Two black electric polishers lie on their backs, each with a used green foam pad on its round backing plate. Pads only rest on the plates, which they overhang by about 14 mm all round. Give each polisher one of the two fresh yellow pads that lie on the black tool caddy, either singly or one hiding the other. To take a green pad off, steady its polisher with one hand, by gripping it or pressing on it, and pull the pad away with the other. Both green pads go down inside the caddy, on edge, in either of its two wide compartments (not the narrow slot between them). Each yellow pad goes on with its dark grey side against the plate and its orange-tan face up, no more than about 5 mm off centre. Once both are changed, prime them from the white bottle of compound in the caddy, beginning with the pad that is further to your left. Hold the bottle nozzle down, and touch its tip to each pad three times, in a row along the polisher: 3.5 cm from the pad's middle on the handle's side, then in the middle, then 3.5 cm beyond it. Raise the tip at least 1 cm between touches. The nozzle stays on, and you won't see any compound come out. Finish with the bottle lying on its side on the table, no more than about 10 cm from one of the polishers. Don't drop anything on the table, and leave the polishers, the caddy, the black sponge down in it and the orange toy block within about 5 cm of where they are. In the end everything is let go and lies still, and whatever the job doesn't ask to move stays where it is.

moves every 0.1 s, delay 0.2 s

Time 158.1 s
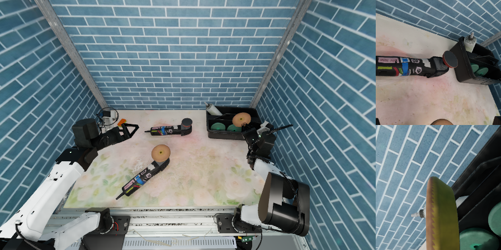C550 R579643371492517598554583490017 L438629350557534575573437474092

R473485506498501506500
R464484508498499507500
R472483505500499505500
R474485505500501506500
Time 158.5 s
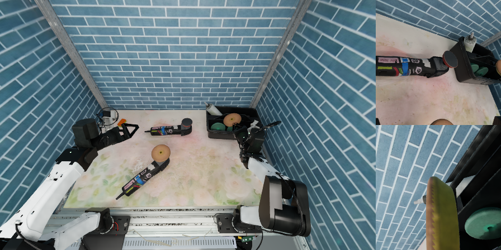C550 R570644373489523597550585485017 L438629350557534575573437474092

R472488506498501507500
R463488508498500508500
R473488508499500506500
R475494508498501506500
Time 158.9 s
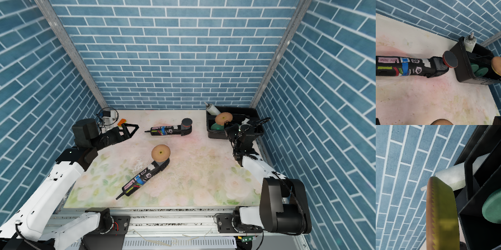C550 R558643375485526595545588483017 L438629350557534575573437474092

R473498509496501507500
R464497510496499508500
R471494508498499507500
R473494508498500507500
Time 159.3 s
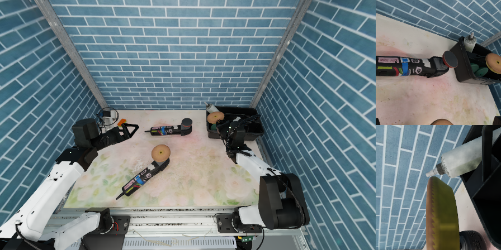C550 R547644378481530593540589479017 L438629350557534575573437474092

R471495509497500508500
R462496511496499508500
R471495509498499507500
R473496508497500507500
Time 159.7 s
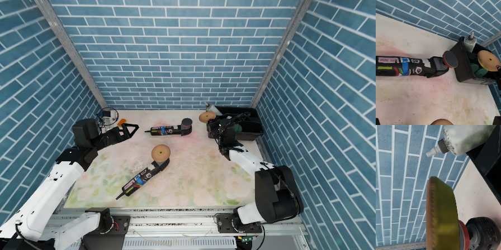C550 R534645381475534591534591475017 L438629350557534575573437474092

R472497509497500508500
R467496510497499508500
R469496508498499507500
R477496507498500506500
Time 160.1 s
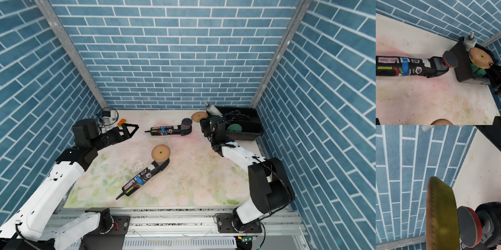C550 R523647384471537588528591471017 L438629350557534575573437474092

R483494507499501505500
R486493507500500505500
R487493505500500504500
R489494504501500504500
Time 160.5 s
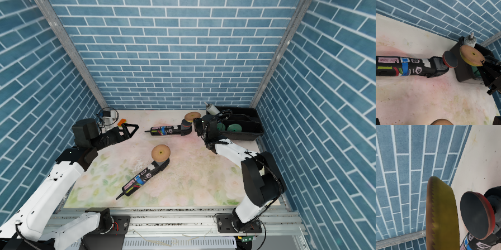C550 R516649385468539586525591468017 L438629350557534575573437474092

R492493504501500503500
R493492504
R493490505502500502500
R491490504502500503500
